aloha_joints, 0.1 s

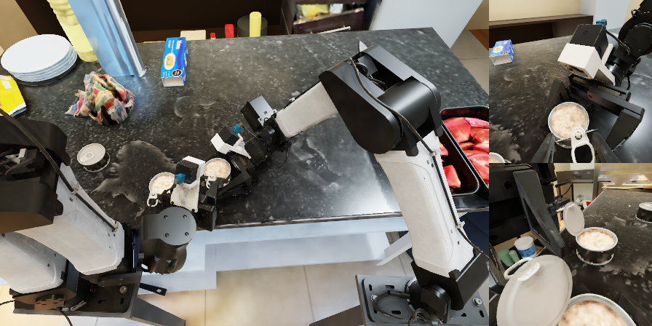R joints 38 137 78 -11 -76 -65, 237 87 26, -54 82 -22, 84 53 -7, 93. L joints -75 98 6 68 -55 -19, 203 88 75, 93 -29 -23, -31 -95 -3, 39. Camera -80 -1 562, 56 3 -83, 3 -100 -1
[-1.307, 1.719, 0.111, 1.192, -0.961, -0.323, 0.41, 0.668, 2.394, 1.365, -0.190, -1.331, -1.134, 0.99]

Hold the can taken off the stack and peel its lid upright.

[-1.310, 1.735, 0.100, 1.232, -1.009, -0.370, 0.42, 0.608, 2.396, 1.385, -0.157, -1.292, -1.141, 1.00]
